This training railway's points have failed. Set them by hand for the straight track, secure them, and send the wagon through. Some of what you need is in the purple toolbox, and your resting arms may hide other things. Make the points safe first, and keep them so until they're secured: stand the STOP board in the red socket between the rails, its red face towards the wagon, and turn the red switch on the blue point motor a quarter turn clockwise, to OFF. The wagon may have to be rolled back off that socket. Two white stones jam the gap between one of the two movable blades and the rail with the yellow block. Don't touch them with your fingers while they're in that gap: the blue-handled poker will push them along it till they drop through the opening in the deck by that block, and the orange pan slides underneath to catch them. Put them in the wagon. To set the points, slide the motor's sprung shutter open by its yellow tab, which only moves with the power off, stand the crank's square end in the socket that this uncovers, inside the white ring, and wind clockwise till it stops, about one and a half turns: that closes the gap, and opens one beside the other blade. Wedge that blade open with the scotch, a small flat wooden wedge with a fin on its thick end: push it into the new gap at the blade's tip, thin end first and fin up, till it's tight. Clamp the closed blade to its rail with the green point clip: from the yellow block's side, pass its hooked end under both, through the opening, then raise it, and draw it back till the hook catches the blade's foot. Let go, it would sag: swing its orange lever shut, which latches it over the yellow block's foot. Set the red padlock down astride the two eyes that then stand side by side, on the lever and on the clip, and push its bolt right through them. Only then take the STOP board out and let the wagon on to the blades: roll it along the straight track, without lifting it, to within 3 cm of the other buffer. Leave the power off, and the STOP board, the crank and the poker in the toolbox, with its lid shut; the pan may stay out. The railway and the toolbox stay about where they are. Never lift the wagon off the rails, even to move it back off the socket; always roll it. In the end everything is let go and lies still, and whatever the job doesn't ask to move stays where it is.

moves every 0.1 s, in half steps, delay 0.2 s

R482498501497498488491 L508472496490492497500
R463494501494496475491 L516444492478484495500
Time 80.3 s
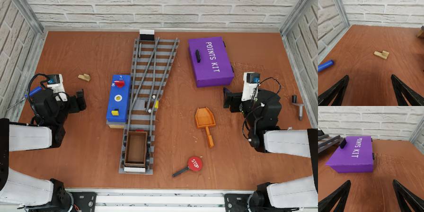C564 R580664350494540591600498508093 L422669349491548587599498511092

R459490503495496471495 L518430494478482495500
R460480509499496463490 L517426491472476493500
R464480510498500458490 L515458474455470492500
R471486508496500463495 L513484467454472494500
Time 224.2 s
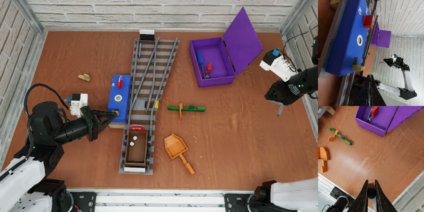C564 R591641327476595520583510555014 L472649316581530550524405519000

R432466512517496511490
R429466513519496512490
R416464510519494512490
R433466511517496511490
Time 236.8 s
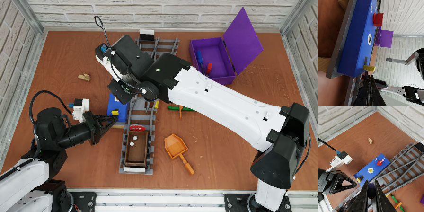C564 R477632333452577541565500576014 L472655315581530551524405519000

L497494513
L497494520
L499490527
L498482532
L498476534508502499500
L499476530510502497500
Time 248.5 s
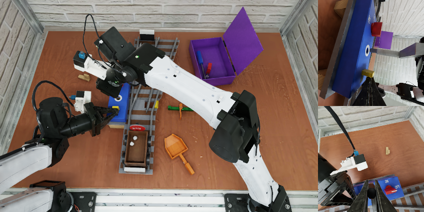C564 R460642338436576516525500597015 L472655322582530549523405519000

R501510498
R501510498
R501510498
R501510498
R501510498
R501510498
R501510498
R501516498
R502520497
R502526497
R502522497
R500514497
R498508499
R498504499
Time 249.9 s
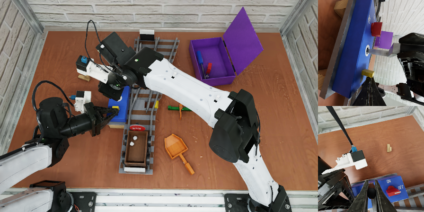C564 R460647338438577515525501597015 L472655322582530549523405519000

R498502499
R498496499
R498502496
R499510494
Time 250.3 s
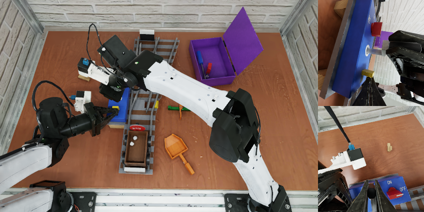C564 R460649338438577515525501597015 L472655322582530549523405519000

R501510493
R501510493
R499510492
R499510492
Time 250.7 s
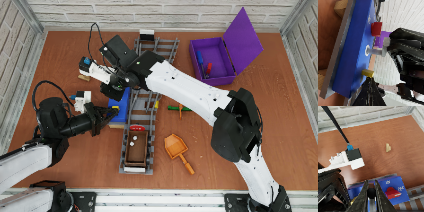C564 R461649339437576516525500597015 L472655322582530549523405519000

R499510492
R499510492
R499510492
R498510493
R499510494
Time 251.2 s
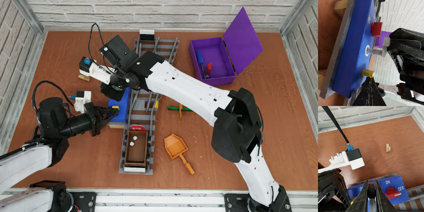C564 R461649339437576516525500597015 L472655322582530549523405519000

R499510494
R498510493
R498510493
R499510494
R498510493
R498510493498500499514
R499510494498500499514
R499510492497500498512
R498502493
R498500493
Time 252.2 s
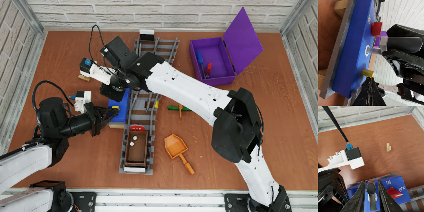C564 R461650339437576516525500597027 L472655322582530549523405519000

R497500495
R500490497497514498500
R501478498497530495500
R503468500496542492500
R506456502496550492500
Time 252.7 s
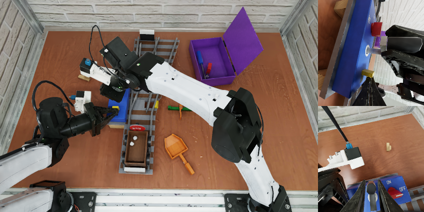C564 R461650339438576517527501596027 L472655322582530549523405519000

R511454509499554492500
R519462512497558490500
R523486510496548489500
R521506509496538489500
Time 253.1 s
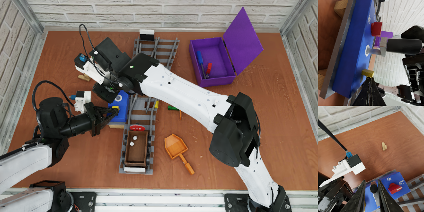C564 R459645338443577527545502589027 L472655322582530549523405519000

R521522506496528489500
R516526505497520490500
R513524503501514493500
R510526500501510493500
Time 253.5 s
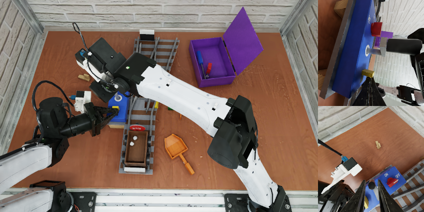C564 R461644339449579534558502581027 L472655322582530549523405519000

R507518501502508494500
R502498504504506498500
R502494504504506498500
R502496504504506498500
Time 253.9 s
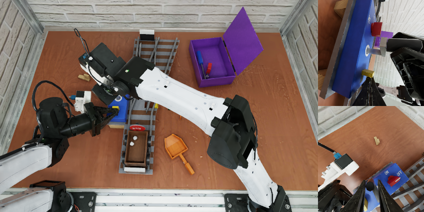C564 R462648338452581534560502580027 L472655322582530549523405519000

R503496502504506498500
R503496502504506498500
R503496502502506497500
R503494502501506498500
R503494502501506498500
